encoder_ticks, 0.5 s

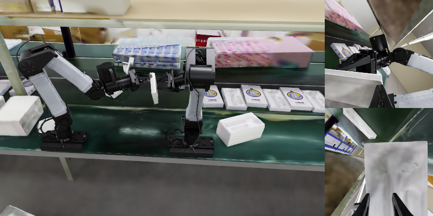R joints -1 73 41 -37 -67 72, 235 -126 162, 15 92 -37, -78 -11 -61, 35. L joints -64 79 26 58 2 -51, 176 -86 235, 41 -91 7, -60 -21 77, 2. Camera -703 -198 710, 80 5 -59, 6 -100 0
2038,2873,2515,1627,1288,2866,35,1324,2947,2338,2703,2076,1466,2

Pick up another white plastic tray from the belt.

2040,2873,2518,1631,1281,2867,17,1325,2949,2341,2707,2081,1463,0
